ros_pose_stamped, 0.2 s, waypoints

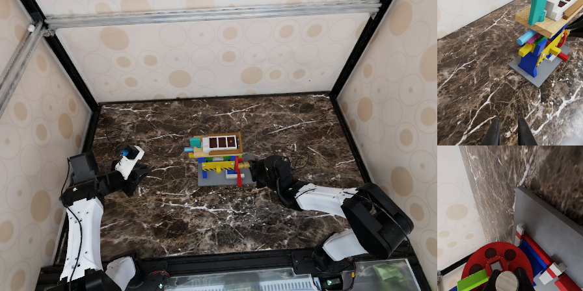R 336 -109 84, 76 36 -54, -58 -1 -82, 15. L 278 253 201, 57 -63 -53, -74 -67 0, 19. Camera -113 46 927, 54 -4 -84, -7 -100 0
right_pose: {position: {x: 0.3360, y: -0.1093, z: 0.0836}, orientation: {x: -0.680, y: 0.554, z: -0.207, w: 0.432}}
right_gripper: {position: 0.0153}
left_pose: {position: {x: 0.2785, y: 0.2526, z: 0.2014}, orientation: {x: 0.799, y: -0.353, z: 0.445, w: 0.198}}
left_gripper: {position: 0.0189}

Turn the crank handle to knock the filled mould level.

right_pose: {position: {x: 0.3612, y: -0.1022, z: 0.1037}, orientation: {x: -0.669, y: 0.539, z: -0.220, w: 0.461}}
right_gripper: {position: 0.0131}
left_pose: {position: {x: 0.2785, y: 0.2524, z: 0.2012}, orientation: {x: 0.799, y: -0.353, z: 0.445, w: 0.199}}
